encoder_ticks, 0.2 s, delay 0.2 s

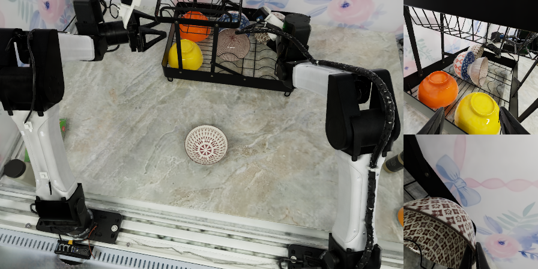R joints 18 137 94 30 17 -55, 644 -148 116, 97 1 -24, 22 -51 83, 5. L joints 8 128 81 26 69 11, 533 213 144, 45 -88 -13, -87 -47 16, 63. Camera -39 -8 718, 42 7 -91, 16 -99 0
2249,3610,3116,2384,2236,1423,5,2136,3499,2964,2347,2832,2170,63

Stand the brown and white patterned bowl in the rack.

2244,3614,3223,2169,2218,1429,0,2136,3499,2964,2347,2832,2170,64
